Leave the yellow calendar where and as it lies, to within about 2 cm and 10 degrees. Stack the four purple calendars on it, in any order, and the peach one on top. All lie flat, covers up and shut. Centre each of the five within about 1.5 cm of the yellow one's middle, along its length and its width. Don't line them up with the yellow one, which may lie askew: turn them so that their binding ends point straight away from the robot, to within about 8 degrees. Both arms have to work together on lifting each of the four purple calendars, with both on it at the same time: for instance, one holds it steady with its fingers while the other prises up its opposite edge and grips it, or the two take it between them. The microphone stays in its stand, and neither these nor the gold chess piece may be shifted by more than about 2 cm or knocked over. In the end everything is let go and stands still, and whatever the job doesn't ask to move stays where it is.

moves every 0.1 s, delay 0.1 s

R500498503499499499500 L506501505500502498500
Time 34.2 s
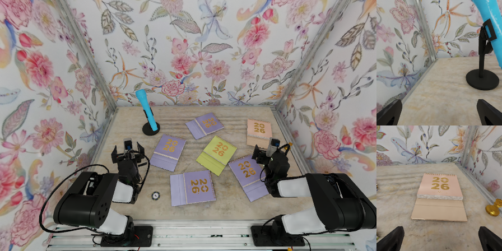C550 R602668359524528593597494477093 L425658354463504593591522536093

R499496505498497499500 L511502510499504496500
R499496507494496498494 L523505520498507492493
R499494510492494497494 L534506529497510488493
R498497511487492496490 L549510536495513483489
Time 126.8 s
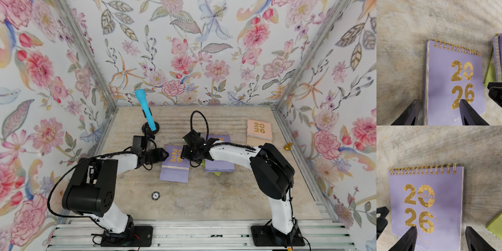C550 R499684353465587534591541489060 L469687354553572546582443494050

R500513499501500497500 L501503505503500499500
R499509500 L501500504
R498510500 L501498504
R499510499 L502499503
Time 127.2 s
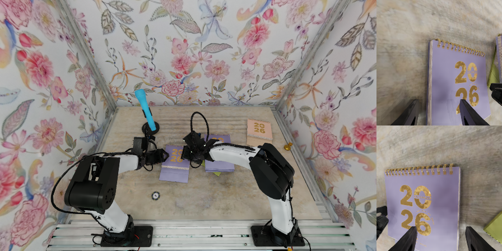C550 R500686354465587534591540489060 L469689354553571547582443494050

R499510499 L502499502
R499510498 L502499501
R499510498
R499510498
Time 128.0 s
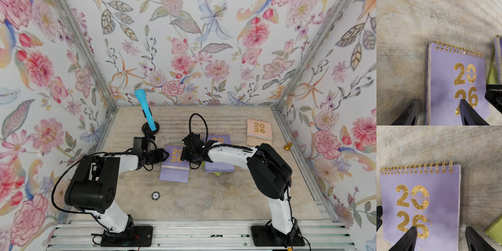C550 R499688353467588535592539489060 L469688355553570548582443493050

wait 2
R499502498 L502502499499501501500
R498504496499499500500 L505504497
R492503496499498502500 L512505494498502500500
R486502496499497503500 L518506491497503499500
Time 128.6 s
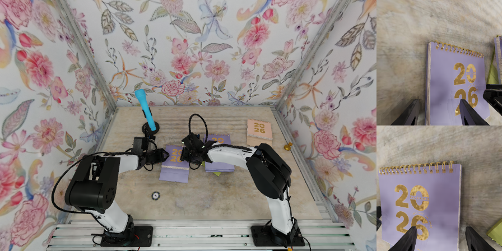C550 R499688353467588535592539490060 L469689355554570547582443493050

R480498496500496506500 L519505489497504497500
R474492497501496509500 L518504488496504496500
R471486495501495511500 L520502483495506495500
R466480491501495514500 L524501477494508494500
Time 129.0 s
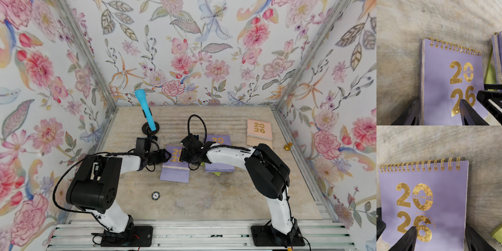C550 R498689353467588535592538490060 L472689354554570547581442492050

R468477487501495514500 L525500473495508494500
R469475483502495515500 L525499469495508494500
R470475481501495515500 L525499467494509494500
R470475481501495515500 L525499468493509494500
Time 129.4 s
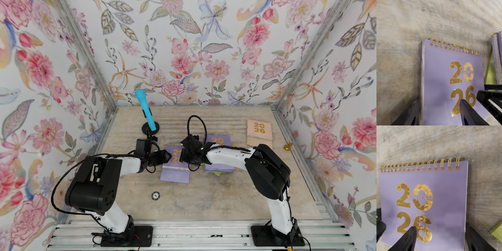C550 R498689351468588536592538490061 L472689353554569548581442492050

R468475486501495515500 L524499473494509494500
R468475489501495516500 L523499476494508494500
R467475491501495516500 L523499478494508493500
R467475491501495516500 L522499478494509493500
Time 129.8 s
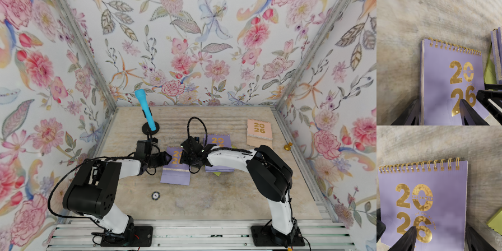C550 R499689350468588536592537490061 L473689351554569548581443492050

R467475491501494516500 L522499478494509493500
R467475491501494516500 L523499478494509493500
R467475491501494516500 L523499478494509494500
R467475491500494516500 L522499478494509494500
R467471494502495516500 L522496482495509493500
R466468496503495516500 L522493485497509493500
R468466499504496516500 L522490489499508494500
R470463501505497516500 L520487492501508494500
R471461502506497516500 L520485493502508494500
R472459502506497515500 L520482494503507494500
R474456498506497515500 L521479490502507494500
R475453494505497515500 L521475486502507494500
R474447489505497516500 L522471481502508494500
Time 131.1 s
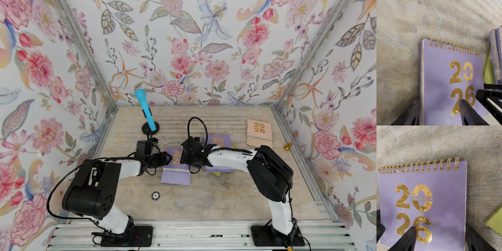C550 R500688349469588537592537490061 L473688350554569549581442492050

R472443486505496517500 L523469478501508494500
R471443485505496518500 L524470477501508493500
R469443485505496519500 L525471476500509493500
R468448488505496518500 L524476479500509493500
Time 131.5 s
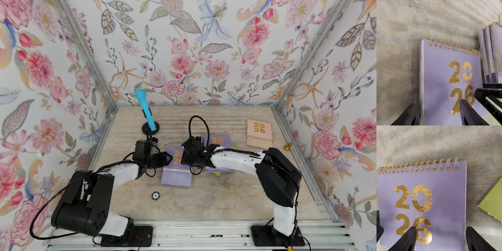C550 R501682346469587537592537490061 L475682347554568550581442490050

R468452490505496518500 L523479482500509493500
R467456494505495519500 L522484485500508493500
R466458496505495519500 L521486487500508493500
R465459498505495519500 L521486489500508494500
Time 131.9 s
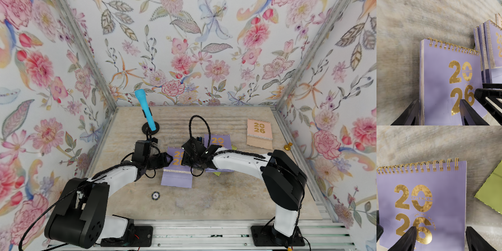C550 R502680343469587538592537490061 L475679344555568549581442490050

R465458499505495519500 L520486490501508494500
R465458499505495519500 L520486490501509494500
R465458499505495519500 L520485491502508493500
R465458499505495519500 L520485491502508493500
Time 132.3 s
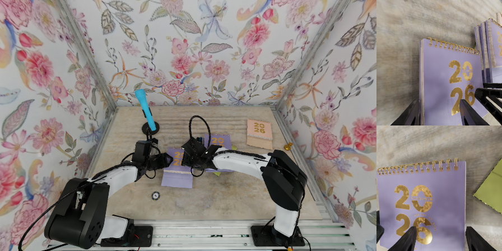C550 R502680343470588537592537490061 L475680344555568548581442491050

R465458499505495520500 L520484491502508493500
R464458499505495520500 L520484492502509494500
R465458499505495520500 L520484492502509494500
R470455500504493519500 L523476497503507494500
R475451500502491519500 L526468502503505494500
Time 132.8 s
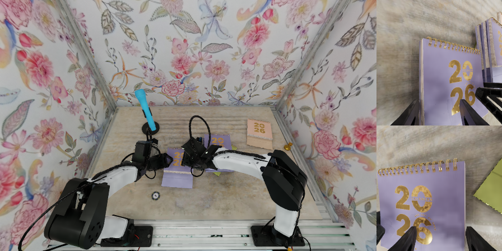C550 R502680343470588537593536490061 L475680343554569548581442492050

R482440503502490519500 L531457506503504495500
R486430506503489519500 L533448509504503496500
R490424507503489519500 L537442510505502496500
R492422507503488518500 L538441510504501496500
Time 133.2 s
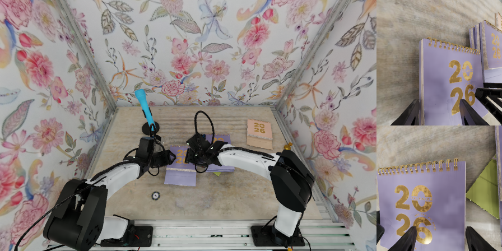C550 R506675345468588535592537490061 L480674345553570548582443493050

R495426508504487518500 L542447510503501495500
R497430508505487518500 L545453511503501495500
R501446506504487517500 L550461513504501493500
R504460504503486515500 L554468516505502492500
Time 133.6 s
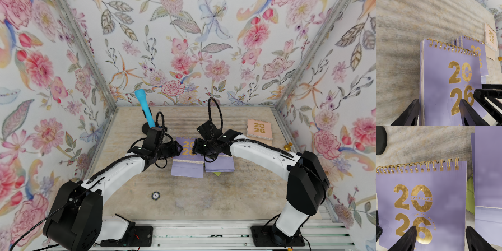C550 R515663350466588534592539491061 L489661350551569551582444494050

R505467505503486515500 L556474516505502492500
R505470506504486515500 L558475517505502492500
R506471506504486516500 L559472518506502492500
R507471507504486516500 L560470519507502491500
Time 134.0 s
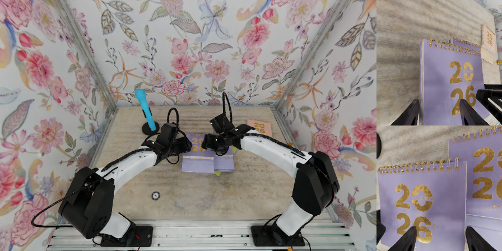C550 R527662355466588532592538493061 L501661354549571551583444496050

R505470506505486516500 L559471516506502491500
R504471505505486515500 L557474514505502492500
R502473507504486515500 L556474513505502492500
R499475508503486515500 L555474512505502492500
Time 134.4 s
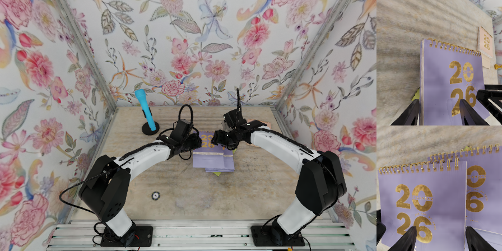C550 R539662360465588532592539494061 L513661359548571552583445498050

R496477508503486515500 L553475510506502492500
R493479508503487515500 L551475510506502492500
R488486506503487516500 L550475509507503490500
R485492504503487516500 L552474508508504488500
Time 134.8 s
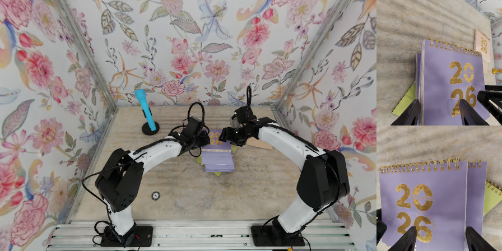C550 R548662364464588532592539496061 L522662363547571553583445499050

R480493502503487517500 L550475506508505488500
R477494501503488517500 L549474505509506487500
R472493498502488517500 L542478501508507488500
R468491496502489517500 L536482497507507489500
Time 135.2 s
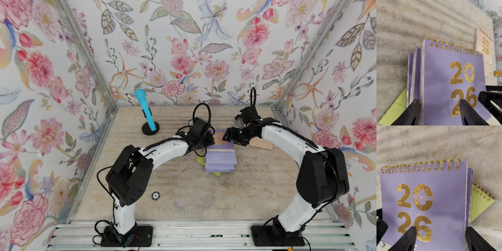C550 R553665366464588531592539497061 L527665365546571553584445501050

R466487496502489517500 L533478497507507489500
R466485495502489517500 L533476496507507489500
R466484495502489517500 L533475496507507489500
R466484495502489517500 L533475496507507488500
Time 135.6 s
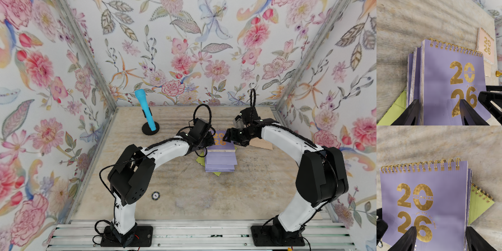C550 R554667366463588531592539498061 L528666365546572553584445501050

R466484495502490517500 L534475496507507489500
R466484495502490517500 L534475496507507489500
R466484495501490517500 L534475496507507489500
R467483495501490517500 L534475496507507488500
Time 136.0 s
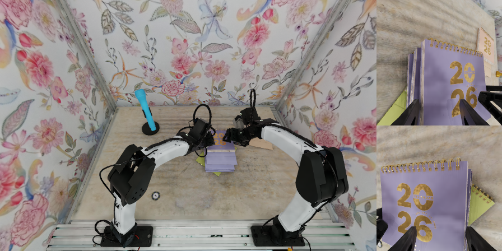C550 R554667366463587531592539498061 L527667365546572553584445501050

R467483495501490517500 L534475496507507488500
R469483495502490516500 L532476497507506489500
R471483495502491515500 L530477497507506490500
R473487495502491514500 L528480498507505490500
R475491495501491513500 L527484498507504491500
R473494495501490514500 L529485497508504490500
R471495495502490515500 L531486497508505489500
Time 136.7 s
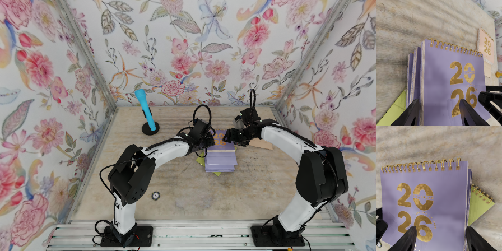C550 R554667366463587531592539499061 L528667365546571553583445502050

R469498494501490516500 L533489497507506488500
R467499494501490516500 L534490496507506488500
R467499493500490516500 L533491496506506489500
R468498492499490516500 L531491494505507490500
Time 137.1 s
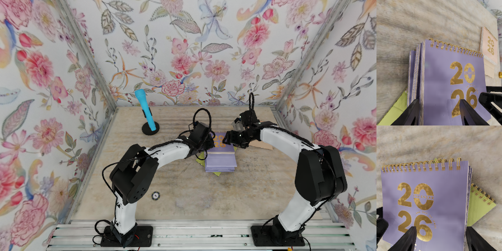C550 R554671366463588530592539499061 L528672365546571553583445503050

R468493493500490516500 L531486495506507490500
R468490493500490516500 L531482495506507490500
R468490493500490516500 L531482495506507490500
R468489493500491516500 L531482495506507490500
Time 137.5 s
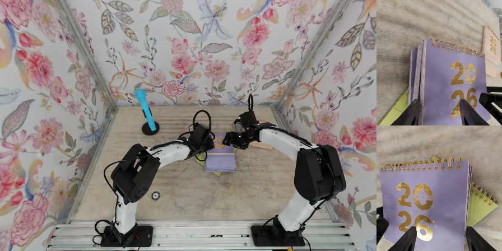C550 R554673366463588530592539499061 L528673365546571553583445503050

R468489493500491516500 L531482495506507490500
R468489493500491516500 L531482495506507490500
R468489493500491516500 L531481495506507490500
R468489493500491516500 L531481495506507490500
R478489498502493512500 L520477502508503492500
R489488502504496509500 L510472510510499494500
R497486502504497507500 L500469511510499496500
R505483501505498505500 L491468512510498498500
R508480500504499504500 L487469508508499498500
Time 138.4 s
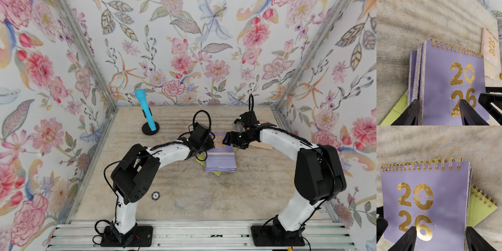C550 R554673366462587531592540500061 L528673365546570555583444502050

R510477498504499504500 L486470504506500499500
R513480503503501501500 L492460502505499498500
R513484507501501498500 L500452499505498499500
R517488514501502495500 L509456488502499500500
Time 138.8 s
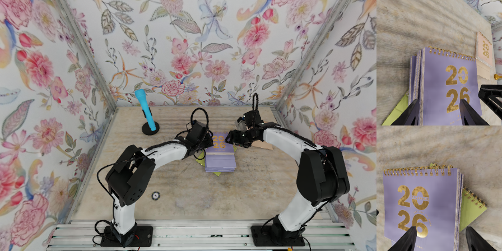C550 R558670368462586533592540500061 L526668366547568557582442501050

R523491521501503494500 L515459481500499500500
R534499526500505491500 L521471468497500501500
R541503529499506490500 L522482462495500502500
R548503533501507488500 L522489459495498503500
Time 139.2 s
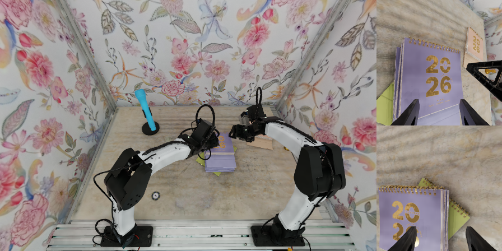C550 R565668376470588537594533497061 L533661359550569553581442500050

R552501535502507488500 L522491459496497502500
R558500534502508487500 L522488459498496501500
R561499534503508486500 L521487460499496501500
R563501533503508486500 L517495461499495502500
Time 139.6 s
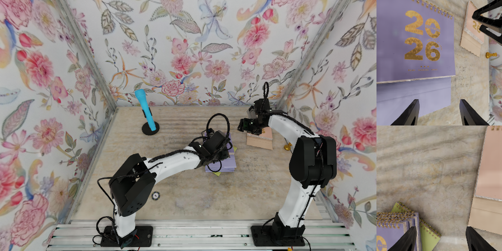C550 R581669389484589542597522490061 L543663343550574546583444501050

R563503533504508486500 L513504462499495504500
R561511528503507487500 L511511465500495504500
R559517523502507488500 L510518468500495504500
R551521518502506490500 L506520474501495504500
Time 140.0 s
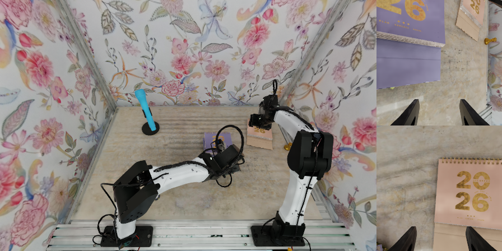C550 R600673399501589546598509481061 L551664328550575543583444502050

R545521516502505491500 L504520479501495504500
R530513511503503494500 L501507489502495502500
R517505509503501496500 L501494496503496499500
R508497507504500498500 L498491502504496499500
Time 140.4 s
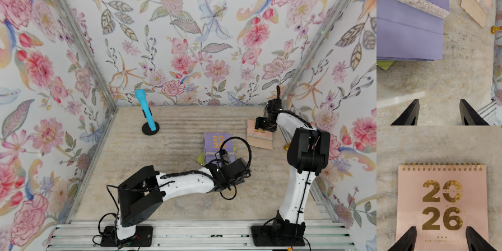C550 R613681401511589544597500475061 L554669320549577541584445503050

R505496505 L497492505504496500500
R503497503 L496493504504496500500
R502498501 L496493504504497501500
R502499500 L496493504504497501500
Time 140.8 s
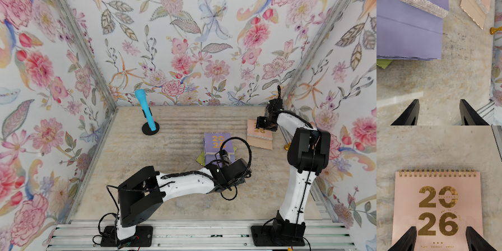C550 R614681403513588547597499475061 L554669320549577541583445504050

R502499500 L496493504504497501500
L497493503504498501500
L497494502503498500500
L498494501
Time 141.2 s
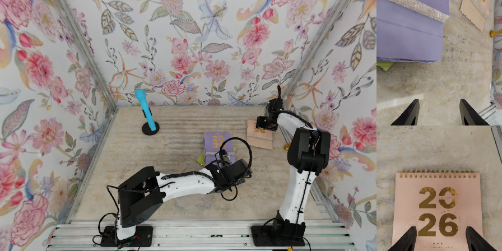C550 R614680403513587547597499475061 L554669320548576544584445504050

L498495501
L499495500
L499497499
hold
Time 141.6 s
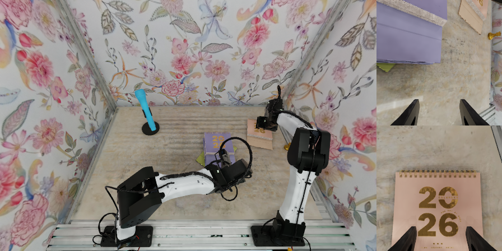C550 R614681403513587547597499475061 L554667321547575546583445504050

hold
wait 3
R497504501
R495509503
R493514504501499501500
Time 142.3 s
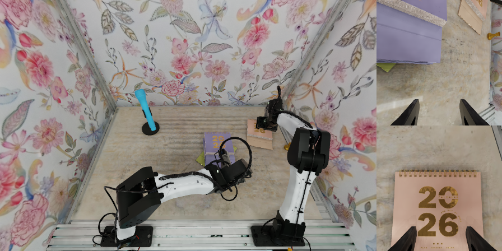C550 R614681403513587547597499475061 L553667321547575546583445504050

R493518504
R493521502
R493521502
R492526496496500502500
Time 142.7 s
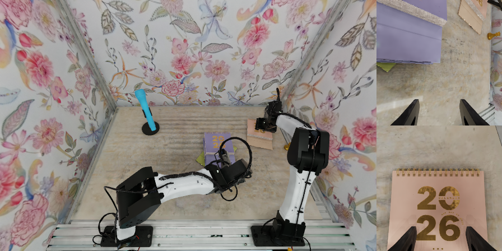C550 R614684403513587548597499475061 L553667321547575546583445504050

R492531491492500502500
R491538481487500503500
R489544472483500504500
R485541457479498505500
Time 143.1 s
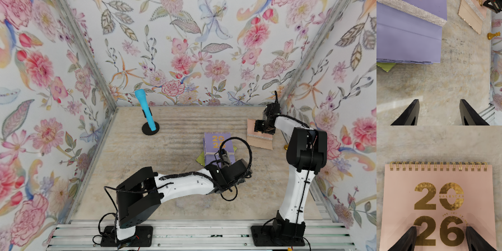C550 R614687402512588546597499476061 L553667321547575546583445504050

R481539442474497506500
R477540431473495508500
R473541420470494509500
R473541416470494509500
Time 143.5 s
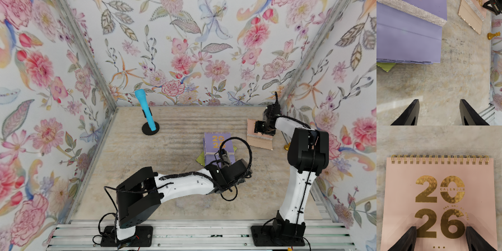C550 R613687399511588546597500477061 L553667321547575546583445504050

R474540416471494508500
R476541419471495508500
R477541422471496508500
R480540434473498507500
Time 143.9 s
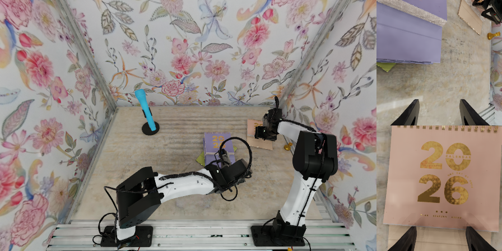C550 R609689387507592540598501482061 L553667321547575546583445504050

R500500500500500500500
R500500500
hold
hold
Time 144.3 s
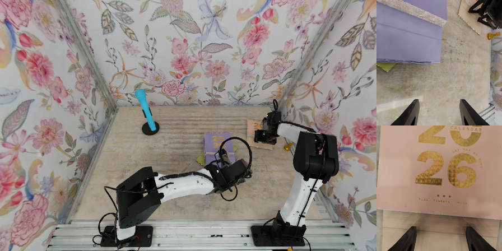C550 R609690384506593537599501483061 L553667321548575546583445504050

R500480503502501499500
R502460507505502498500
R505459516506503497500
R508461525508504497500
R511471540511505497500
R514482547512506497500
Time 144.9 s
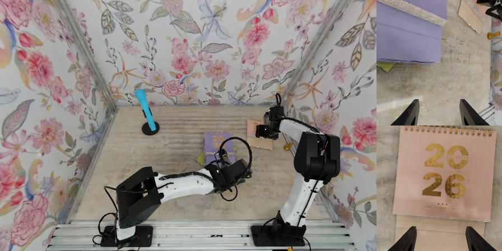C550 R610681389507590543598500483061 L553667321548575546583445504050

R517496555512507497500
R519504559512507497500
R520508559509507497500
R521507558508507497500
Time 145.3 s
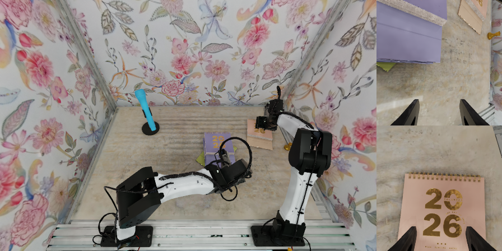C550 R613680406511585552598500480061 L553667321548575546583445504050

R520505553506506498500
R518508544503505499500
R511510531500503500500
R505511520499502500500
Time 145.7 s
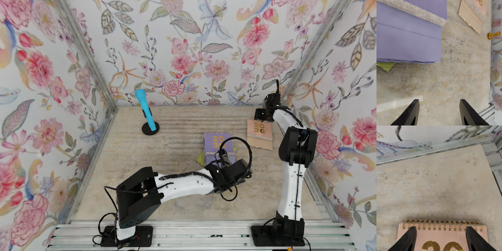C550 R618680425514579560597500477061 L553667321548575546583445504050

R501511506497502501500
R500509500497502501500
R501507498497502500500
R501506500
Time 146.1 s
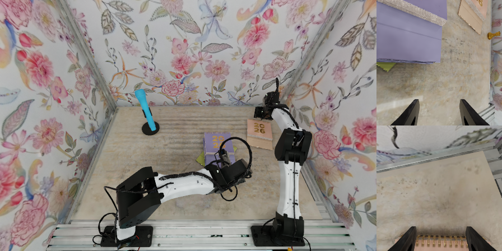C550 R619682428514579559597500477061 L553667321548575546583445504050

R502505501
R502506501
R502506499
R502504499
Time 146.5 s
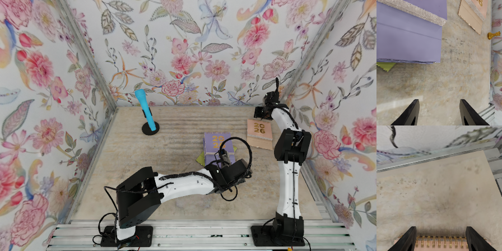C550 R619682428514580558597500476061 L553667321548575546583445504050

hold
hold
hold
hold
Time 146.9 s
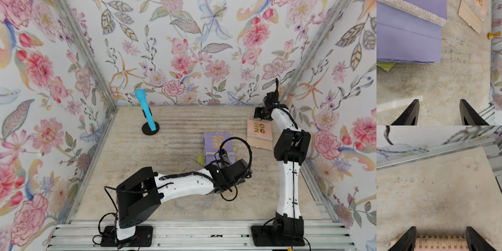C550 R619683428515580558597500475061 L553667321548575546583445504050

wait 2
R500506502501499500500
R500511504
R500517504
R499522502
R499521501
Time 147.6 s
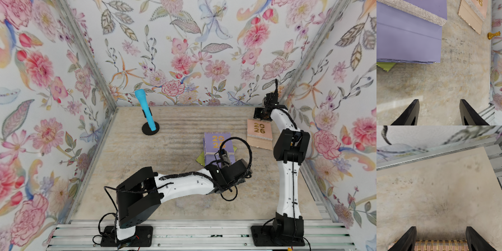C550 R620685429515580558597500475061 L553667321548575546583445504050

R498518500
R498519498499499501500
R498523494497499501500
R497526491494499502500
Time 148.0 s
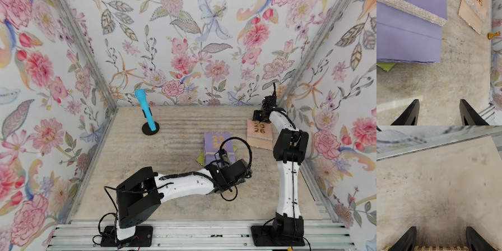C550 R619690428515580557597500475061 L553667321548575546583445504050

R495532486491499502500
R492523479490497503500
R488514473488496504500
R484516461485494505500
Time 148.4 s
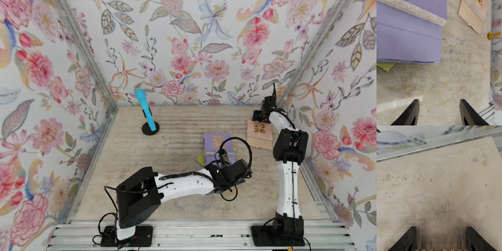C550 R620690429515580558597500475061 L553667321548575546583445504050

R480518451482493505500
R477519443481492506500
R476520441481492506500
R475521440481492505500
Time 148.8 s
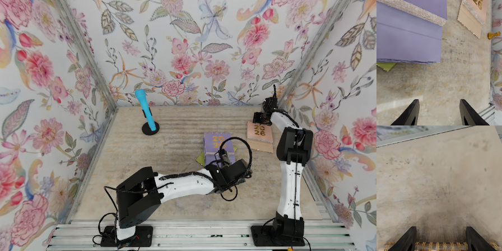C550 R618689421513583555597501477061 L553667321548575546583445504050

R473523440481491505500
R474524445482492505500
R475524449482492505500
R478526457483493504500
